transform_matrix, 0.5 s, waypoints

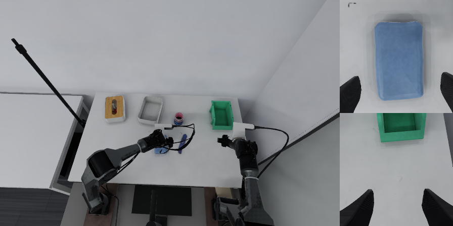R 276 -320 207, 53 -6 -85, -10 -100 1, 51. L 298 22 71, 29 1 -96, 6 -100 1, 87. Camera -87 -33 1006, 53 1 -85, 4 -100 2
right matrix: 0.844 -0.098 0.527 0.276 -0.077 -0.995 -0.060 -0.320 0.531 0.010 -0.848 0.207; gripper: 0.051
left matrix: 0.954 0.059 0.293 0.298 0.059 -0.998 0.010 0.022 0.293 0.007 -0.956 0.071; gripper: 0.087

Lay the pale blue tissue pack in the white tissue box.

right matrix: 0.844 -0.097 0.527 0.276 -0.077 -0.995 -0.061 -0.320 0.530 0.011 -0.848 0.207; gripper: 0.050
left matrix: 0.951 0.053 0.306 0.319 0.052 -0.999 0.011 0.022 0.306 0.005 -0.952 0.018; gripper: 0.088
